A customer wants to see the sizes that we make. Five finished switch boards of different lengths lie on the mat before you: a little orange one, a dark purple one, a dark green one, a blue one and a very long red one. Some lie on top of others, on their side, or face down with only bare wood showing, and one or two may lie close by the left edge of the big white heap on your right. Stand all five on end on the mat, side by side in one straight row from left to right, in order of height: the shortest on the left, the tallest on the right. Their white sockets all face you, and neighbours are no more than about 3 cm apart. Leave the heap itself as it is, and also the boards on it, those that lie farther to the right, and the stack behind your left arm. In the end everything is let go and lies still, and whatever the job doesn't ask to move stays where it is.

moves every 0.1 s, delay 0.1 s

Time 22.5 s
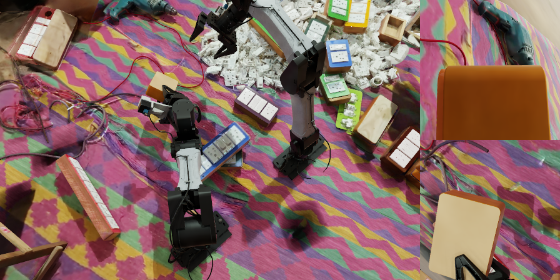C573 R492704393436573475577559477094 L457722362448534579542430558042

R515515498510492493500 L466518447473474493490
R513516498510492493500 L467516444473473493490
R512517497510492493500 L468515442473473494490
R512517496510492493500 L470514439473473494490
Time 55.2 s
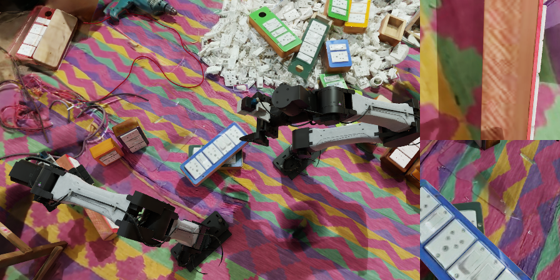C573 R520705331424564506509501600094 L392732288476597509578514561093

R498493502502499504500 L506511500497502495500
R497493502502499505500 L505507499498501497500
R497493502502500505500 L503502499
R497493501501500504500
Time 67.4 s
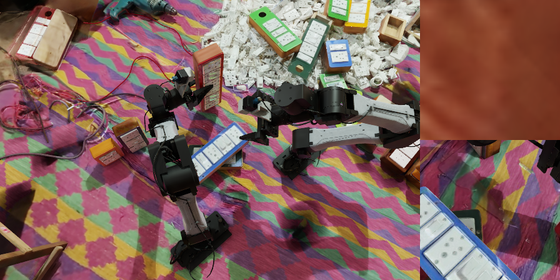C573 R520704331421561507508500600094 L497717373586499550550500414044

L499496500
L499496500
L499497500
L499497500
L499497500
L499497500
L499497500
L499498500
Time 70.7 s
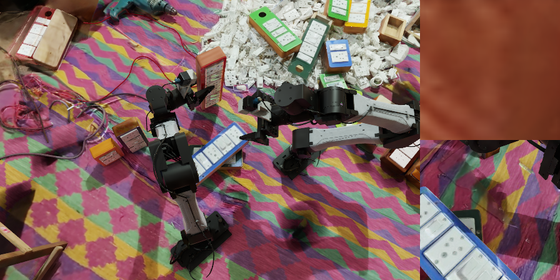C573 R520704331421561507508500600094 L498719373587498549549505413044

L503530501495499499490
L502528500495499499490
L501518500496499499490
L499510500
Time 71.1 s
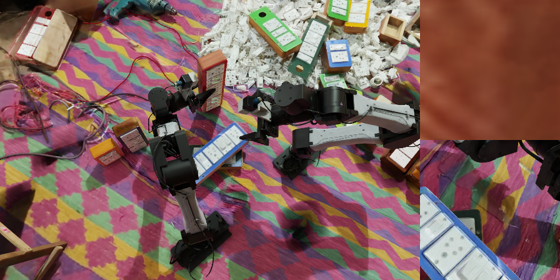C573 R520704331421561507508500600094 L499724373587499549549503413044

L499510500
L499510501
L499509501497499499490
L498509501497498499490
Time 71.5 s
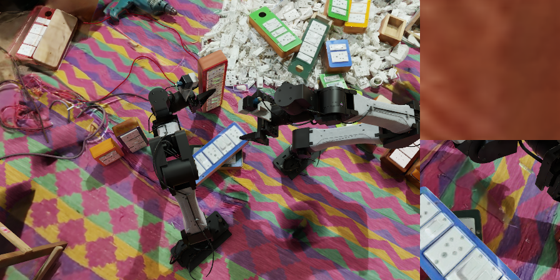C573 R520704331421561507508500600094 L499724373587499549549503413044

L499509501497499499490
L498509501497499499490
L498509502497499499490
L498509502497499499490
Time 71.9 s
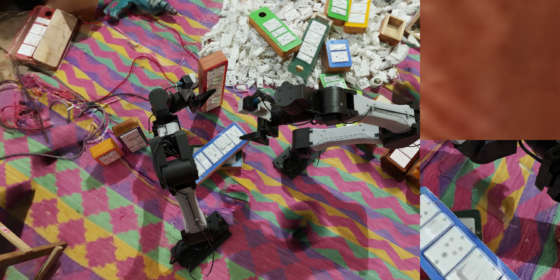C573 R520704331421561507508500600094 L499724373587499549549504413044

L498509502497499499540
L498509502497498499540
L499509501496499499540
L500501499497500499515
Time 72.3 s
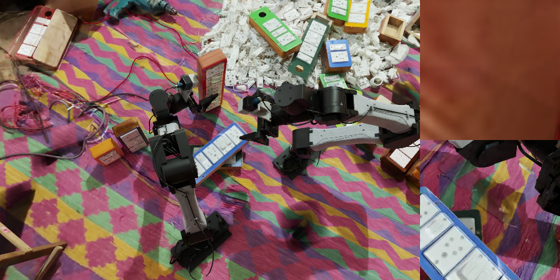C573 R520704331421561507508500600094 L499727374586499551551502414084

L500495499499501500510
L500495499498501499505
L500494499
L500494499
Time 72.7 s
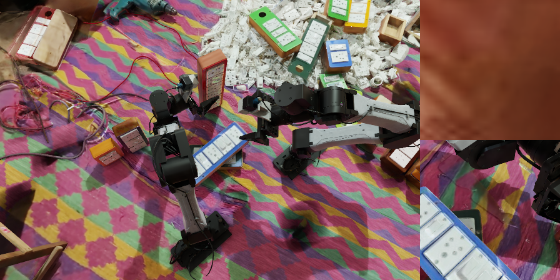C573 R520704331421561507508500600094 L499728374586500551551501414093

L500494499
L499488497498501499500
L498482495497502499500
L495468493497502499500
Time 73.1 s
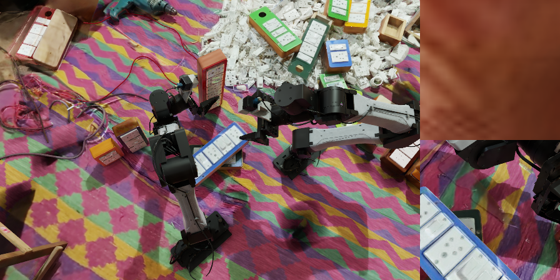C573 R520704331421561507508500600094 L499728373586501551551498414093

L493456492497502499500
R499501499 L485452487498500499500
R498501499500499499500 L478453484499498499500
R498501498501498499500 L475459482498497499500
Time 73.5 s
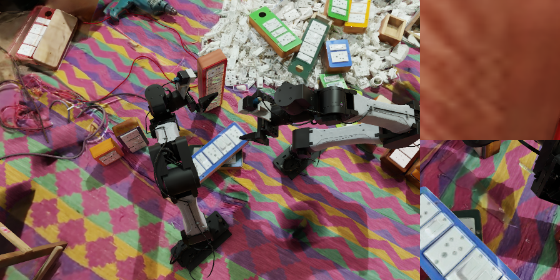C573 R520704331421561507508500600094 L496715371585501552552496415093

R496502497501497498500 L473465479496496498500
R496502496502496498500 L473469476494495497500
R495502496503495497500 L473471475494494497500
R493502494503494497500 L471474474493493496500
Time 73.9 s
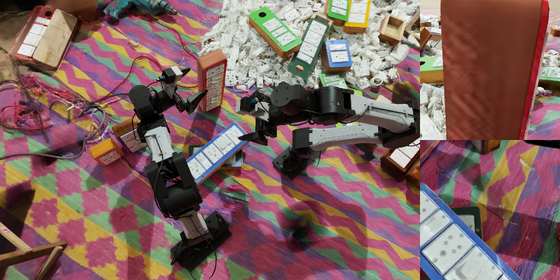C573 R519705331424564506507498600094 L485702365580501560560494420093

R492502493504493496500 L470479473491492494500
R491503491504491495500 L469483474490492493500
R490504489505490494500 L468485475489491492500
R489505488505489493500 L467485475488491492500
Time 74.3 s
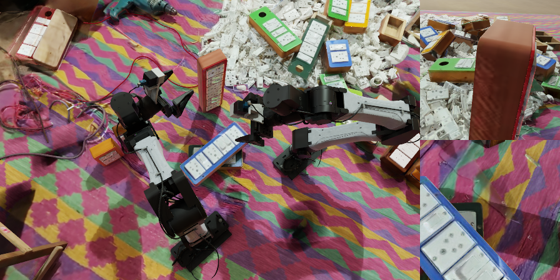C573 R516707330427568504502495600094 L475696359573502569568488428093

R489506486505488493500 L468485476489491492500
R488508487505488492500 L466484477490490491500
R488510486505487491500 L465481478492490492500
R489509486505488491500 L468480480493491494500
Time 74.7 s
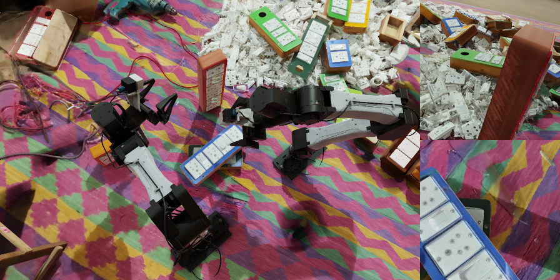C573 R511709327433574501492491599094 L462694353563505578576473441093

R488511484505487490500 L467480481493490493500
R487513482505486489500 L467481480493490492500
R490510485505487491500 L471485482494491493500
R489512484505486490500 L468485482493490493500
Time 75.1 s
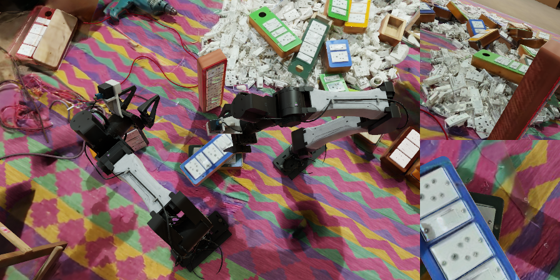C573 R505714324441581498480488597094 L450690348552507585580461454093

R489513484505486489500 L467485481493489492500
R491512484505487490500 L470487483494490494500
R491514483505487490500 L467490483494489493500
R491515483505486489500 L465490484494488493500
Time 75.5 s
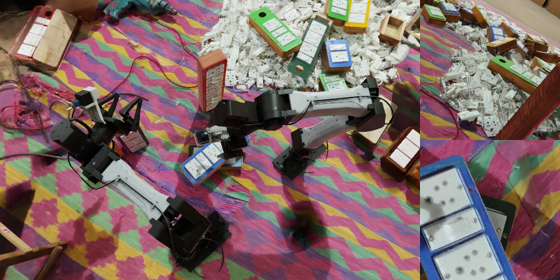C573 R499718320450587495467486594094 L439686342542510590581451468093

R491512485504488490500 L467492486495489495500
R491515485504488489500 L463494486494488494500
R492516484505487488500 L460497486493488492500
R493515484504488489500 L463500488493489492500
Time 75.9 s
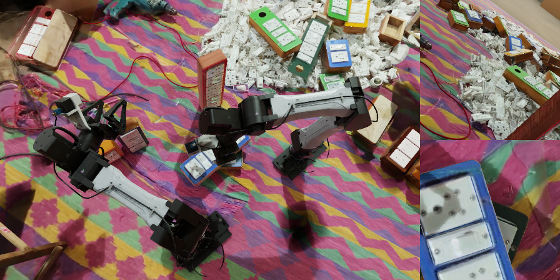C573 R494721317457590495459486590094 L430683337532513594582446480093

R493517484504487489500 L462501486493489492500
R495517485504488489500 L465501486494489492500
R495515485504488490500 L465500486494490493500
R500512488503490491500 L475501490496493495500
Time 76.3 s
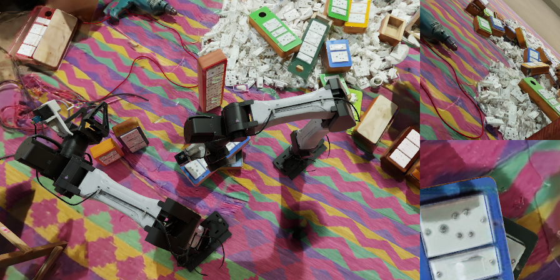C573 R489725313465593494449486585094 L420682333521517596579439493093

R503511490503491492500 L479501492496494495500
R503510491503492492500 L481502492497495496500
R502510490503492492500 L479500492497495497500
R503511491503493492500 L480500492498495497500
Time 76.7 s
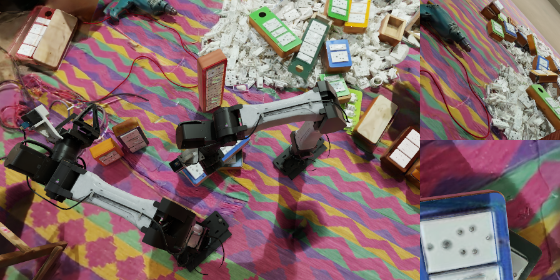C573 R486727311468595494444486582094 L415681330516520597576436501093

R505511492502494492500 L483501494498496498500
R506509493502494493500 L485502495499497498500
R506509493502495493500 L484500495499497498500
R506509493502494493500 L484500495499497498500
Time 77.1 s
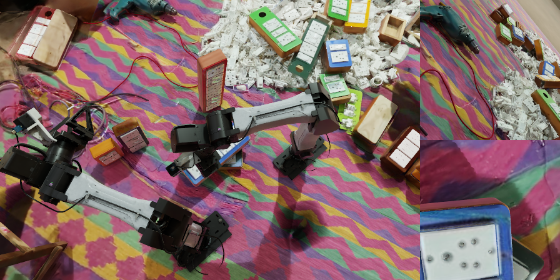C573 R485729310471596495441487580095 L412681328513522597575434505093

R506509493502495493500 L484500495499497498500
R507508494502495493500 L488501496
R509507495502496494500 L490501498
R510506496502497495500 L492501499
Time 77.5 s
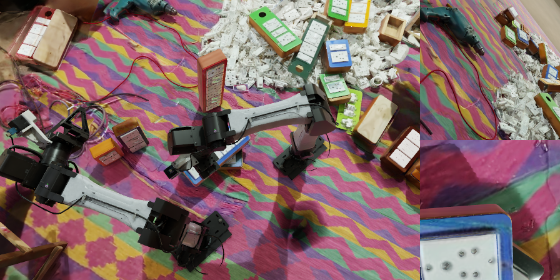C573 R484730309472596495439487578095 L410681327511523597574433508093

R510506496502497495500 L492501499
R510506496502497495500 L492501499
R511506497501497494500 L492500499
R509505498501498495500 L493500499
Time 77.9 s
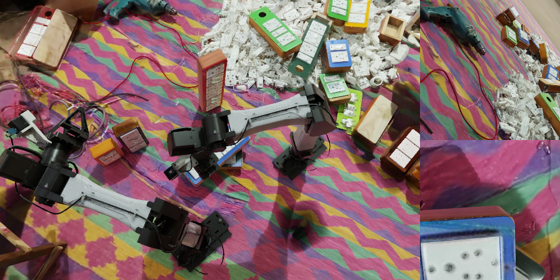C573 R485730308473596494438487577095 L409682327511524597573433508093

R506505499501499496500 L496499499
R503503499
L501498500
L502498500
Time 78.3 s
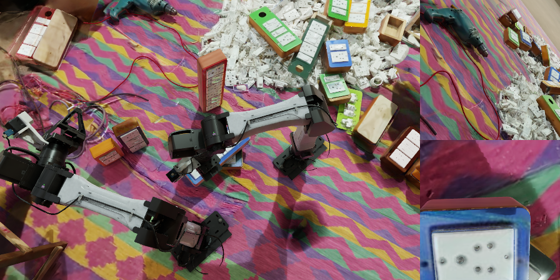C573 R486731308477597495437489577095 L408682327510524597573433509093

L502499500
hold
hold
hold
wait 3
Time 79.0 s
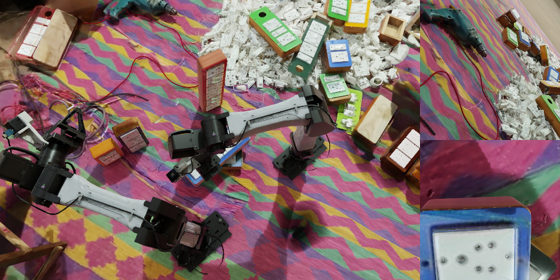C573 R486731308477597495437489577095 L408682327511523597573432508093

hold
R499511498501500496500
R499522495501499492500
R501531496502499489500
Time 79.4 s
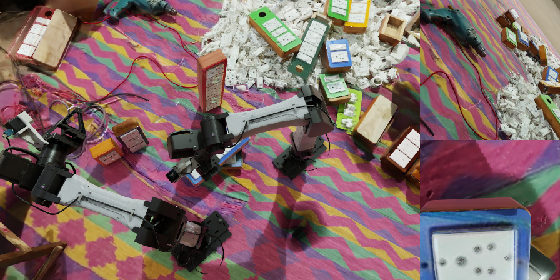C573 R485735307480598496436491576095 L408681327511523597573432508093

R504533497502500489500
R504521499501500493500
R504517500501500494500
R504517500501500494500
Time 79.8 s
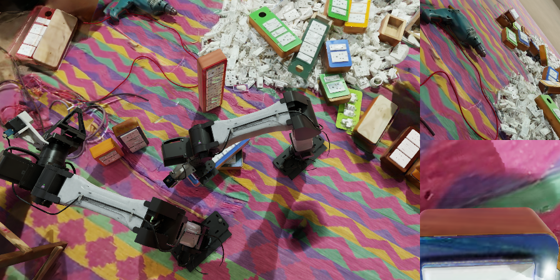C573 R485742307488599497435494576095 L408681327511523597573433508093

R504520500501500493500
R504515500501500494500
R504512500501500496500
R503509499500500497500
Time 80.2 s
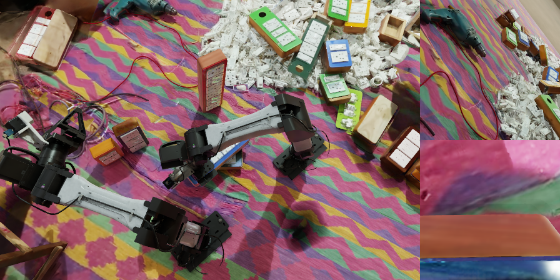C573 R486746307493600498435497576095 L408681327511523597573433508093

R503510499500500496500
R503512499501500495500
R503513499501500495500
R503510499501500496500
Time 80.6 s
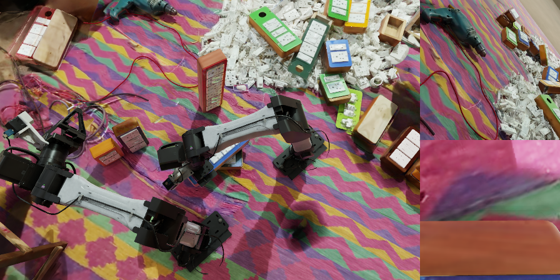C573 R486749307496600499435498576095 L408682327511523597573432508093

R504506500
R504503500
R503502500
R503502500
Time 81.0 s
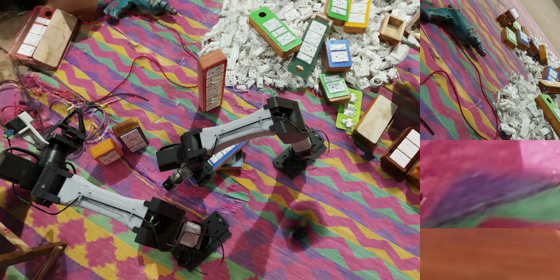C573 R486750307498600499435499576095 L408682327511523597573432508093

R503502500
R503502500
R503502500
R503502500
R503501500
R503501500
R503501500
R502501501
R502501501
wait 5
R501501500500501500460
R501501500500501500460
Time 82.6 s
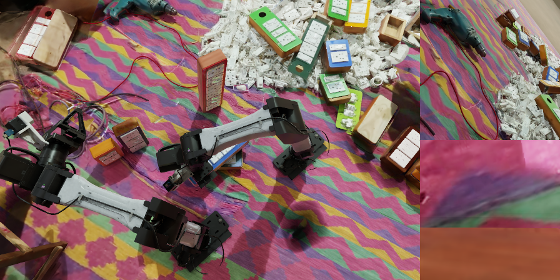C573 R486750307498600499435499576081 L408682327511523597573432508093

R501501500500501500460
R501501500500501500460
R501501500500501500460
R505493502500501498490
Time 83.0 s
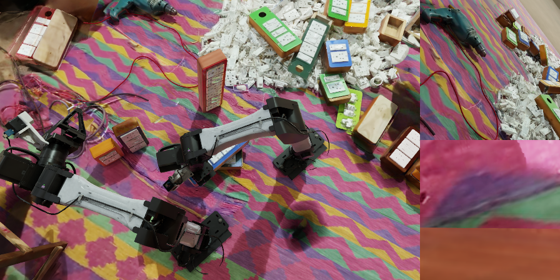C573 R486750307498600499435499576081 L408682327511523597573432508093

R509485503501501496490
R506470504501502499490
R500455506502504503490
R487443507502506513490
R479437509502508520490
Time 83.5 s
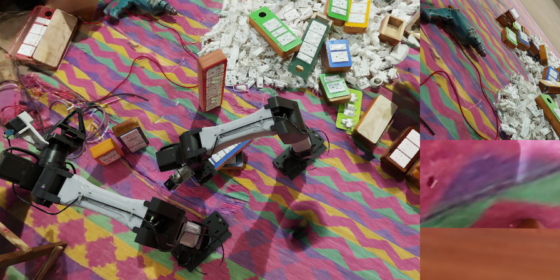C573 R487746307499600500437500577081 L408682327511523597573432508093

R478436513503510524490
R476434516503511528490
R473435517504512530490
R469436517504512532490
